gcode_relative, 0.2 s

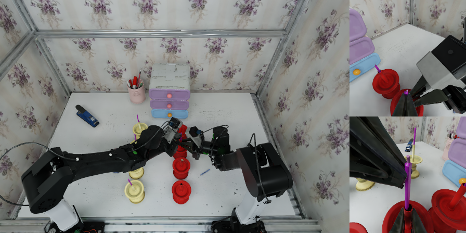R 329 -95 105, 36 90 -25, 93 -37 -1, 11. L 321 -80 172, 64 -66 -39, -72 -70 0, 3. Camera -139 -54 861, 63 -1 -77, -1 -100 1

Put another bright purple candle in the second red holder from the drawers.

T1 G91 G1 X0.0 Y0.0 Z0.0 A0.0 B0.0 C0.0 S5.2
T2 G91 G1 X-0.5 Y0.4 Z-4.3 A0.0 B0.0 C0.0 S0.0
